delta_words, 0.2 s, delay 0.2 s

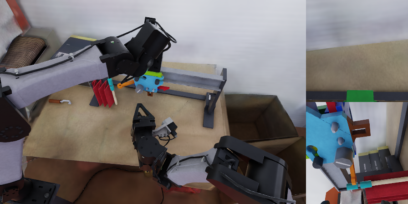R -47 544 351, -19 -1 98, -17 98 -2, 50. L -11 427 499, 16 54 83, 98 3 -21, 37. Camera 673, 0 81 58, 100 0 0

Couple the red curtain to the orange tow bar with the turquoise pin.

R right 22 up 13 near 29 tipaway 4 ccw 22 tipright 11 open 1 L left 15 up 36 near 40 tipright 1 open 1
